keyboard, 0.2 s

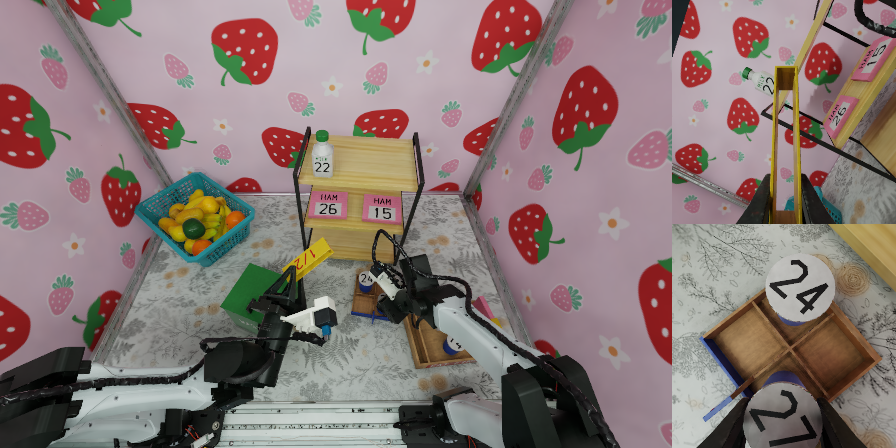R 135 733 325, -33 86 38, 75 0 66, 46. L -85 494 278, 24 -18 95, 43 90 6, 17. Camera 791, 0 77 63, 100 0 0

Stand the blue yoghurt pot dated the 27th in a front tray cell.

R> d1 x46 L> x17
